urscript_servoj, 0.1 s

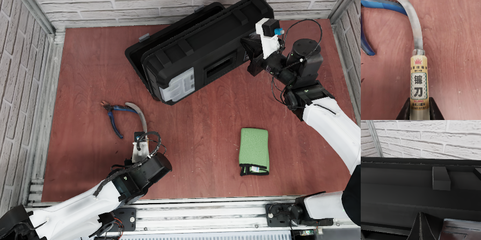R joints 13 89 61 17 -26 -5, 461 -132 283, 77 61 -19, 62 -79 -2, 0. L joints -55 65 24 -26 -31 -49, 193 175 49, 60 1 -80, 1 -100 -1, 23. Camera 10 50 915, 33 1 -94, -3 -100 -2
servoj([0.2183, 1.5543, 1.0666, 0.2922, -0.4482, -0.0801]) # right
rq_move(255) # right
servoj([-0.9587, 1.1268, 0.4130, -0.4473, -0.5417, -0.8570]) # left
rq_move(193) # left

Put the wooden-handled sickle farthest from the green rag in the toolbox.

servoj([-0.9481, 1.1097, 0.4029, -0.4455, -0.5393, -0.8505]) # left
rq_move(255) # left
